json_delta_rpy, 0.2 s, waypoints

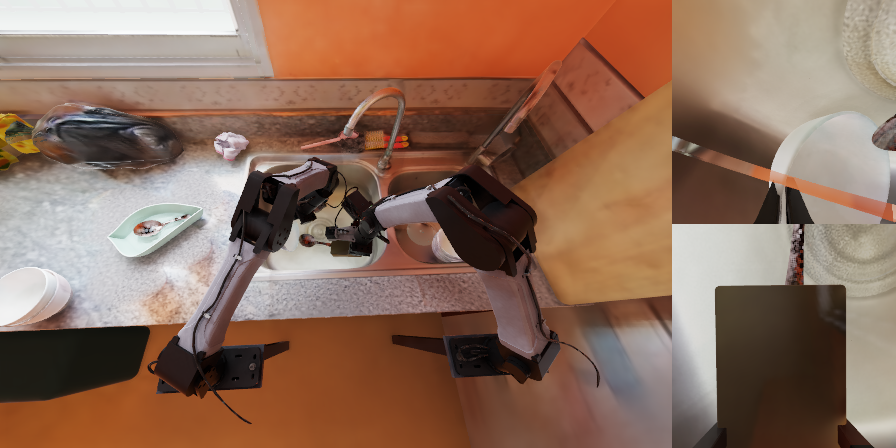R 319 -34 38, 2 17 -99, 99 -13 0, 57. L 411 188 68, -8 61 -79, -85 -45 -27, 5. Camera 62 56 741, 44 -4 -90, -4 -100 2

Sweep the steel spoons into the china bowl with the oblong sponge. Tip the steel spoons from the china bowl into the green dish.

{"right": {"position": {"x": -1.0, "y": -1.0, "z": -3.4}, "rotation": {"roll": -1.3, "pitch": 0.3, "yaw": 0.1}, "grip": 0.18}, "left": {"position": {"x": -6.6, "y": -30.9, "z": -4.5}, "rotation": {"roll": -7.8, "pitch": 1.0, "yaw": 0.7}, "grip": 0.00}}
